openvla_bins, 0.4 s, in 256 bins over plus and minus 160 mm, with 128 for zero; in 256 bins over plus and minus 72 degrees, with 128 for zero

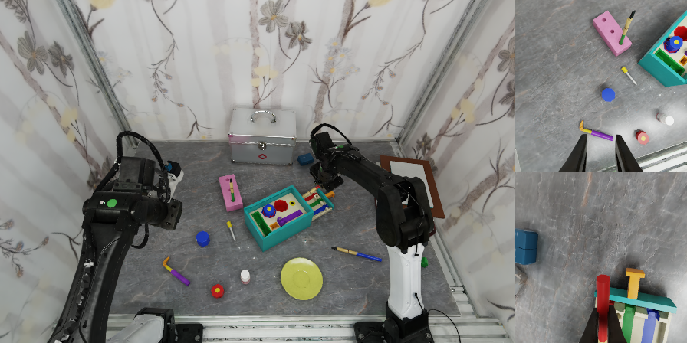R 234 39 1000, 11 31 94, 54 78 -32, 10. L -212 101 711, 16 15 98, 95 25 -19, 27. Camera 881, 0 -63 -78

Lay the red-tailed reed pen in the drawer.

120 136 131 128 128 128 0 128 128 128 128 128 128 71
